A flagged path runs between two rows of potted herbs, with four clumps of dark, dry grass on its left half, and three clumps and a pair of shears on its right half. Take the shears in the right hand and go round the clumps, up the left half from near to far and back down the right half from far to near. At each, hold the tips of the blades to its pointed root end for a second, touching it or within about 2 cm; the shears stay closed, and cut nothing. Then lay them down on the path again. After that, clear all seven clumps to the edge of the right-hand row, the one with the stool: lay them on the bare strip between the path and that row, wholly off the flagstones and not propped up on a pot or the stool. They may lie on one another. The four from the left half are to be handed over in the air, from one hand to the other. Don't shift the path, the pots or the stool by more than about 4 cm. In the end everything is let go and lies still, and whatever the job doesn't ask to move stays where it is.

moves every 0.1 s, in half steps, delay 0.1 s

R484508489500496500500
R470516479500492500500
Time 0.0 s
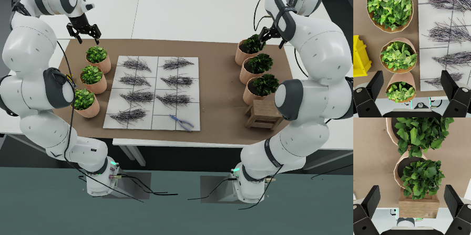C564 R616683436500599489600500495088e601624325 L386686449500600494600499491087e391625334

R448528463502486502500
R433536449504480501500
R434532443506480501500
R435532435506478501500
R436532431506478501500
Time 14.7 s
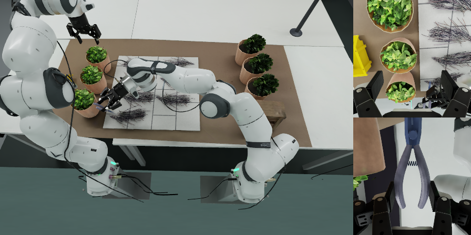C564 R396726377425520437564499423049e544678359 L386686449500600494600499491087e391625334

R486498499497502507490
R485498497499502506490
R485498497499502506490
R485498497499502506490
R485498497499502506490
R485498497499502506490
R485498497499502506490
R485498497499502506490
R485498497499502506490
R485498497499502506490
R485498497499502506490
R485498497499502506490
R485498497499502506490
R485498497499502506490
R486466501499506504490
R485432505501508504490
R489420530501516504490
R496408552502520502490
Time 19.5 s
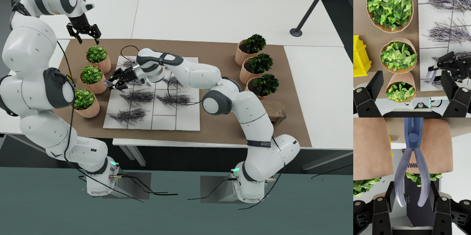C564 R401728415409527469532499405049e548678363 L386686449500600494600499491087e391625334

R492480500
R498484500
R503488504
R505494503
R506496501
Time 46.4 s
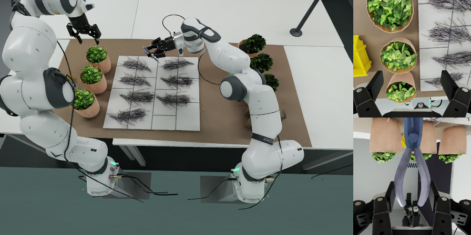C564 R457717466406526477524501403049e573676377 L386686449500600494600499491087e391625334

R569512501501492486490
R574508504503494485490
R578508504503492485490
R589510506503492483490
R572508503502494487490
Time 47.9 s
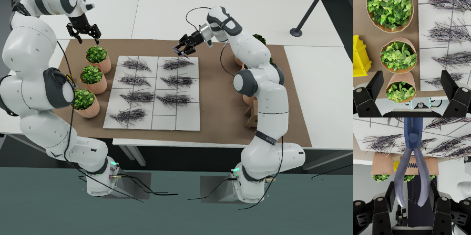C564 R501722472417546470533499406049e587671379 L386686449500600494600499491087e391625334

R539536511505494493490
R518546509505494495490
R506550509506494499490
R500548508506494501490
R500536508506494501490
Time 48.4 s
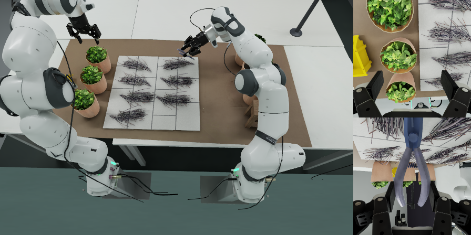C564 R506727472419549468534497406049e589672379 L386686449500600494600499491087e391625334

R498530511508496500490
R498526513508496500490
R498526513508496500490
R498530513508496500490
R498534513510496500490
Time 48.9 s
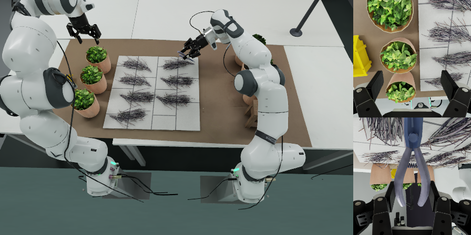C564 R507730472419548468535496406049e589674380 L386686449500600494600499491087e391625334

R498530513510496500490
R497524515510498500490
R497520515508498499490
R497516515508498499490
R497514515508498499490
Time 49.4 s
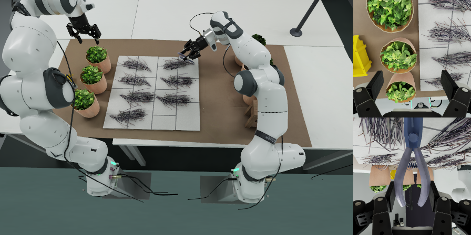C564 R507732472419548467536496407049e589675381 L386686449500600494600499491087e391625334

R497514515508498499490
R494512513508498500490
R494510511506498501490
R495508507
R497504505
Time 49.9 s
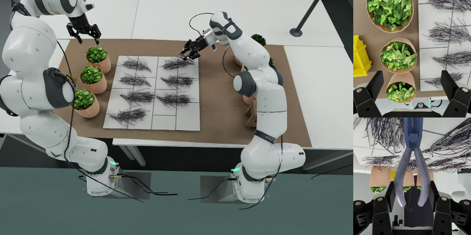C564 R506734473419549468537500407049e589677381 L386686449500600494600499491087e391625334

hold
hold
R502496498
R502496498
R501498496
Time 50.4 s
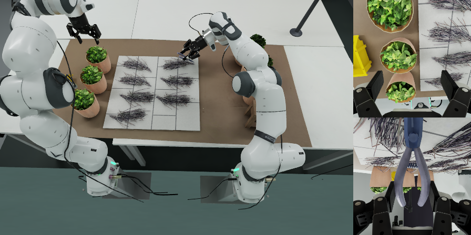C564 R506734474419549468537500407049e588678381 L386686449500600494600499491087e391625334

R501498496
R501498496
R501498496
R501498496
R501498496
R501498496
R501498496
R501498496
R501498496
R501498496
R501498496
R501498496
R501498496
R501498496
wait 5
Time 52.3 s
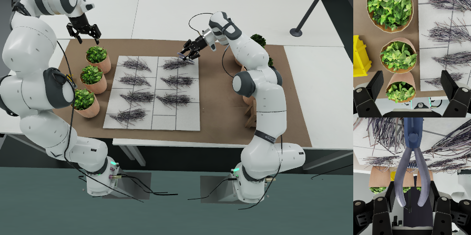C564 R506734473419550468537500407049e588677381 L386686449500600494600499491087e391625334

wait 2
R496466501
R494432499
R467424486498502502490
R442430472
R422446462497502505490
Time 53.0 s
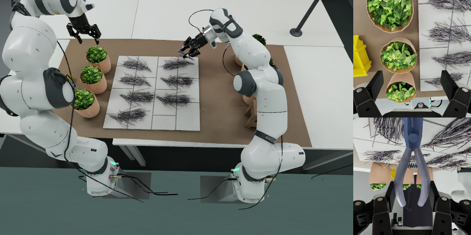C564 R505726472420550468537501407049e587674380 L386686449500600494600499491087e391625334

R406470455495504507490
R400484458495506507490
R398490458496506509490
R426492473495508507490
R428488475496508509490
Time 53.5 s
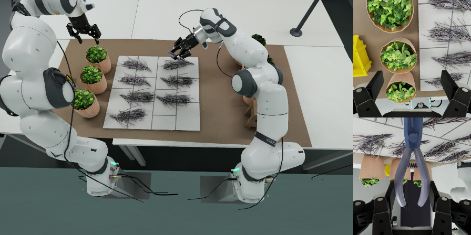C564 R489723463420550466539500408049e583667376 L386686449500600494600499491087e391625334

R424486476496508509490
R413482470496508511490
R429484479496508509490
R424486476496508509490
R420484474496508509490
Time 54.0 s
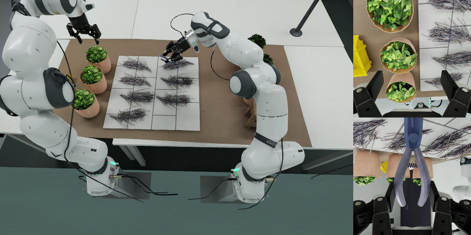C564 R477723457419548466539500408049e579664373 L386686449500600494600499491087e391625334

R409482470496508509490
R427484479495508507490
R422484476495508507490
R420482476496508509490
R413482472496508509490
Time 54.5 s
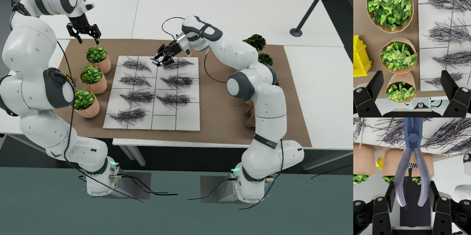C564 R465722450418546466539500408049e575663371 L386686449500600494600499491087e391625334

R414488474496508509490
R420494476495508507490
R436506486495510507490
R450518493495510507490
R466526502495508507490
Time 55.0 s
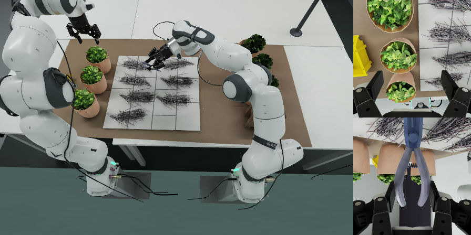C564 R453723444418546466539501408049e571663370 L386686449500600494600499491087e391625334

R475528509496508509490
R478526514496508509490
R479518516498506511490
R479514516498506511490
R477512517500506512490
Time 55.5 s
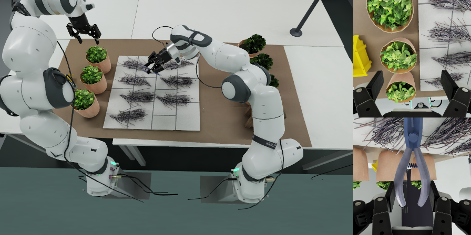C564 R452729442418546466538498407049e570663370 L386686449500600494600499491087e391625334

R477512519500506512490
R477514519500506512490
R477516517500506512490
R477510517500506512490
R477504517500504512490
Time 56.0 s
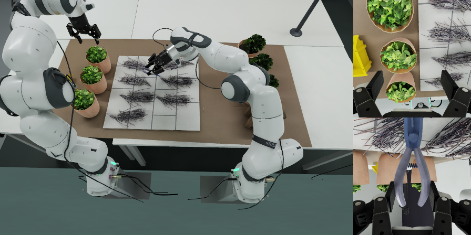C564 R452732443418546466537498407049e569665370 L386686449500600494600499491087e391625334

R477500517500504510490
R477496517502504510490
R477494517502504510490
R477496517502504510490
R479496516500504510490
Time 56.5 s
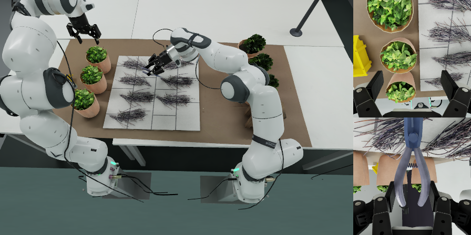C564 R452732443417545466537498407049e569666371 L386686449500600494600499491087e391625334

R483498516500504508490
R490500512
R495500507
R499498504
R500494500
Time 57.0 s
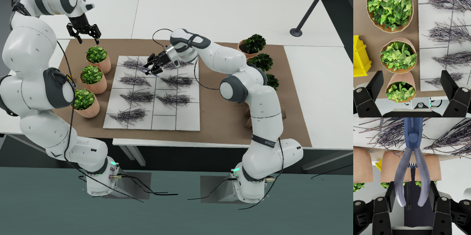C564 R449733445415542468535500406049e569668372 L386686449500600494600499491087e391625334

R502494498
R501496496
R503498495
R504500497
R504500497
R504500497
R504500497
R504500497
R504500497
R504500497
R504500497
R504500497
R504500497
R504500497
R504500497
R504500497
R504500497
R504500497
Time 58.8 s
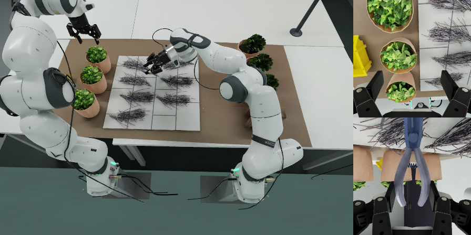C564 R449732445415541468535500406049e569668372 L386686449500600494600499491087e391625334

R504500497
hold
hold
hold
hold
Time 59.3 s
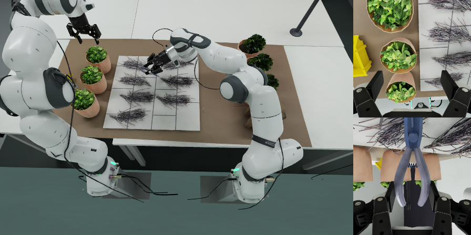C564 R450732445415542468535500406049e569667371 L386686449500600494600499491087e391625334

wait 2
R497464494
R497426486
R494424456
R490434427
R488456403
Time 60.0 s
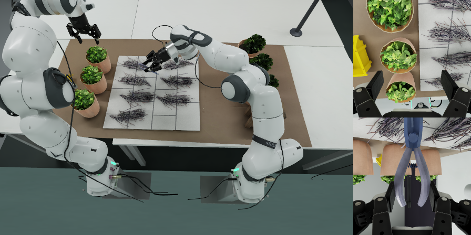C564 R449723442415542468535500406049e570662368 L386686449500600494600499491087e391625334

R491480418
R490494416
R490500414
R488502407507502503490
R489500423507502503490
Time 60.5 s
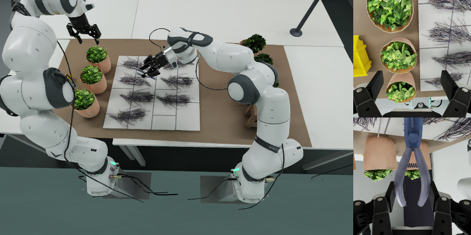C564 R447720426415542467535496406049e572650361 L386686449500600494600499491087e391625334

R491500418509502502490
R489500419509500502490
R489500431509500502490
R489512443509500502490
R490522457507500503490
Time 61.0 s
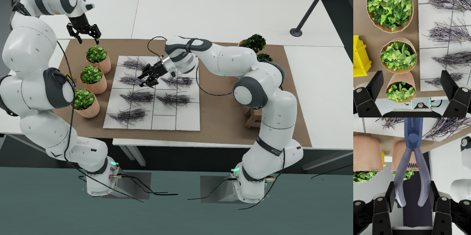C564 R446721412415542468534496406049e573643354 L386686449500600494600499491087e391625334

R491530473507500505490
R489534486507500505490
R489530494507500505490
R484518499507498505490
R480514504507498507490
